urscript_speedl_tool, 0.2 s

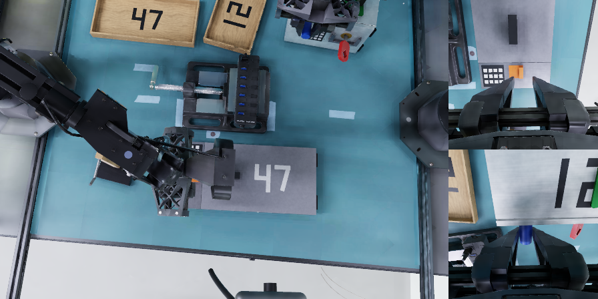R 181 684 395, 1 100 0, 98 -1 -19, 17. L -58 683 81, 26 96 -2, -5 0 -100, 25. Camera 790, 1 98 20, 100 -1 0

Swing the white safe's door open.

speedl(in_tool([-0.044, 0.012, -0.003, 0.03, 0.00, -0.35]), a=5) # right
rq_move(252) # right
speedl(in_tool([0.000, 0.000, 0.000, 0.00, 0.00, 0.00]), a=5) # left
rq_move(167) # left
